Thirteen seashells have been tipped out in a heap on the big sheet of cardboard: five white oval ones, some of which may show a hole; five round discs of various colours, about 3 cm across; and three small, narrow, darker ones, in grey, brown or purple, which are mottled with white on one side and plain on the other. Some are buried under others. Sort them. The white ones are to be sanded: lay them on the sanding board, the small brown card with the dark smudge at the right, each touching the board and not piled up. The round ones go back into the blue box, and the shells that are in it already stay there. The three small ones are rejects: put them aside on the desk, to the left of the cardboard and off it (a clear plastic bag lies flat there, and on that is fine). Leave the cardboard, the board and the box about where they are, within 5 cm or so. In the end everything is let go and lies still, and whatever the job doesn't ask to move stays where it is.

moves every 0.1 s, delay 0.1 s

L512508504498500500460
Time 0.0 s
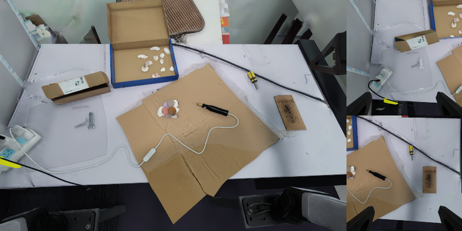C565 R585565311495588547600501509092 L409563296495587548600501508092

L525515507497500500460
L535521510495500499469
L523513509498497500488
L520512510499494501494
L522515513498494501500
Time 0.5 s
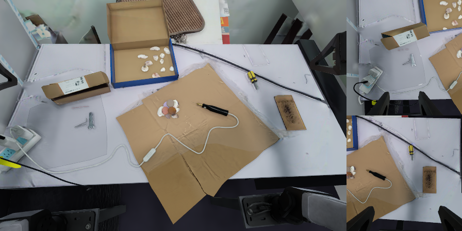C565 R585565311495588547600501509092 L420570298499590543600500503043

L530521514496495501500
L521516512497495500500
L520516512497494500500
L523516512498494501500
L531520514497495501500
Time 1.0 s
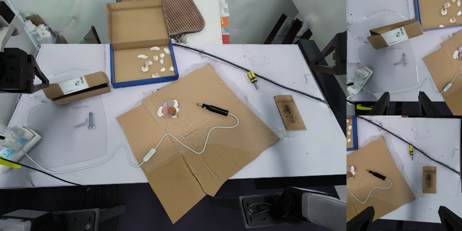C565 R585565311495588547600501509092 L431576302499592538600500504042

L523517511497496501500
L521517512497495501500
L523517512497495501500
L532521513496496501500
L525516510497496501500
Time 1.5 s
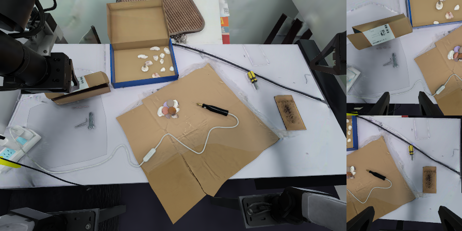C565 R585565311495588547600501509092 L443584305499595532600500504042

L524514512498496500500
L525512513499495500500
L533515515498496500500
L526510514499497500500
L526509515500497500500
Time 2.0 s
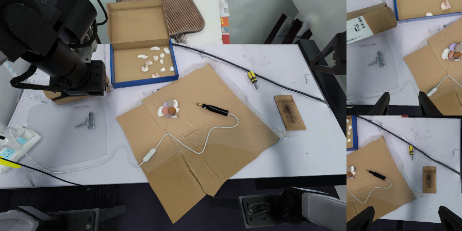C565 R585565311495588547600501509092 L455594308499597524600500505042

L528509514500497500500
L536512516499497500500
L528510513
L527511513498497500500
L528511512498497500500
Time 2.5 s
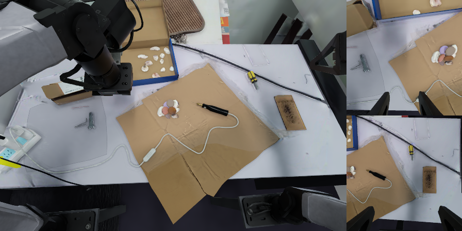C565 R585565311495588547600501509092 L467600313499598520600500505042

L535515514497498500500
L527513508496498500500
L527514507496498500500
L529514507495497499500
L537517508494498499500
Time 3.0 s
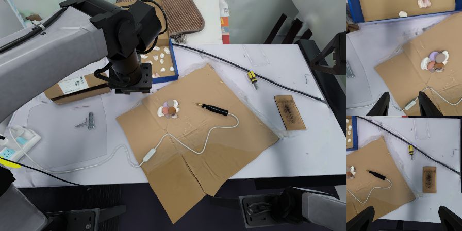C565 R585565311495588547600501509092 L478606318499598518600500506042

L529516503494499500500
L527517499492499501500
L526517498491498501500
L533519502491498501500
L524518496491499502500
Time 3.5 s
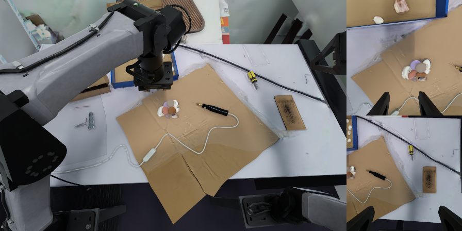C565 R585565311495588547600501509092 L492613325502599516600497507042

L518523492490499503500
L512524489489499503500
L512524493490498502500
L511524492491499502500
L509520490491499503500
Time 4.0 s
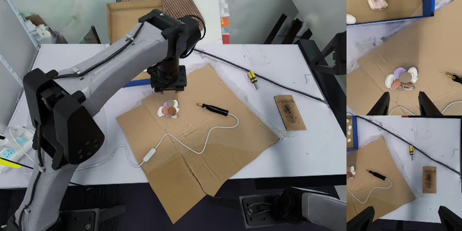C565 R585565311495588547600501509092 L501621328503599510600497507042

L505516488493499503500
L501514488494499502500
L497514487494499503500
L497514489495499502500
L500509493
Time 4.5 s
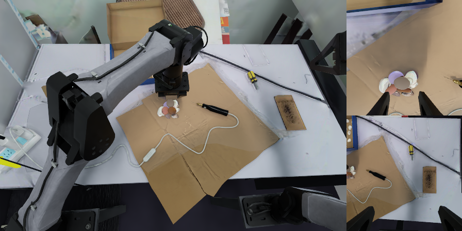C565 R585565311495588547600501509092 L503628326501600506600499507042

L500510494
L501506495
L502502496
L501499495
L501498495
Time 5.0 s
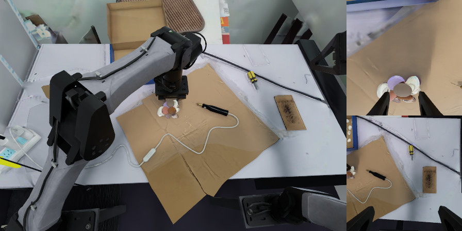C565 R585565311495588547600501509092 L502632326500600505600499508042

L500498494
L500497494
L500497494
L499497494
L499497494
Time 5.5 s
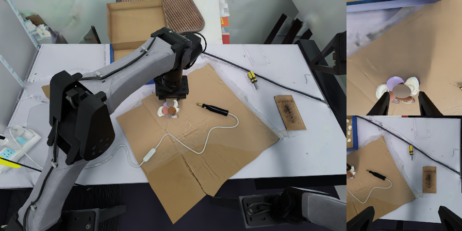C565 R585565311495588547600501509092 L503632326501600505600499508042

L499497495
L499496496
L498496497
L498496498
L499496499
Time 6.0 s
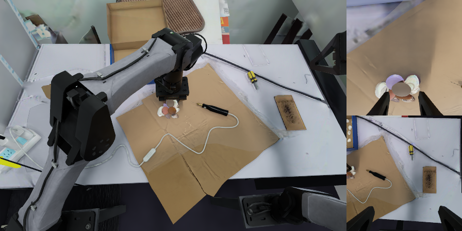C565 R585565311495588547600501509092 L503632325500600504600500508042

L499496500
L500496500
L500496501
L501496501
L501497501
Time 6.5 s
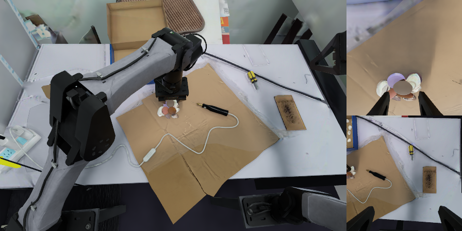C565 R585565311495588547600501509092 L502632325500600503600500508042

hold
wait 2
L500500501500493499500
L500500501499485498500
L500501501499479498500
L499501501499476498500
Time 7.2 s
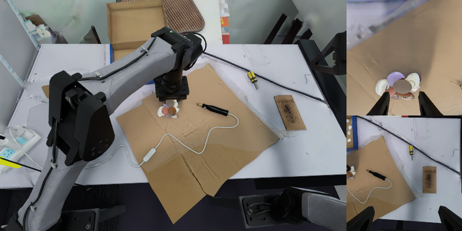C565 R585565311495588547600501509092 L503631325500600503599499515042

L499502501498474498500
L498502502498473497500
L498503502498472497500
L498503502498472498500
L498504502498472498500
